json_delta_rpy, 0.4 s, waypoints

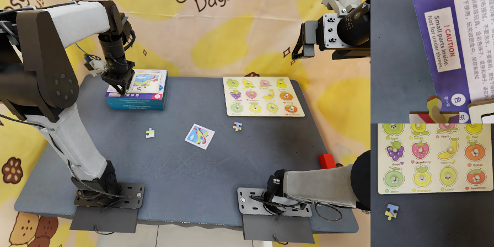R 270 -280 311, 47 1 -88, 2 -100 0, 92. L 329 245 121, -4 11 -99, 97 -23 -6, 28. Camera -88 3 558, 54 4 -84, 5 -100 -1

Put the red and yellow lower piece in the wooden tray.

{"right": {"position": {"x": 0.0, "y": 0.0, "z": 0.1}}, "left": {"position": {"x": 46.1, "y": -35.8, "z": 11.6}, "rotation": {"roll": 1.3, "pitch": -3.4, "yaw": 11.0}, "grip": 0.18}}
